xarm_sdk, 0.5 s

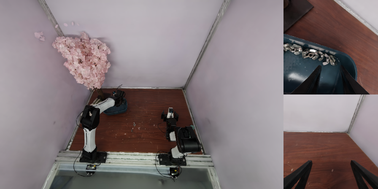R 363 -318 111, 97 -13 -22, -12 -99 7, 93. L 500 169 67, 54 9 -83, 48 -85 22, 47. Camera -101 -86 930, 63 3 -77, 3 -100 -1
right.set_servo_cartesian([362.7, -317.8, 110.8, 161.8, -76.3, 10.9])
right.set_gripper_position(845)
left.set_servo_cartesian([499.5, 169.0, 67.1, 165.4, -30.4, 37.1])
left.set_gripper_position(431)

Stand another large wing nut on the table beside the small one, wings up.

left.set_servo_cartesian([503.4, 173.4, 71.3, 164.7, -31.1, 38.4])
left.set_gripper_position(441)
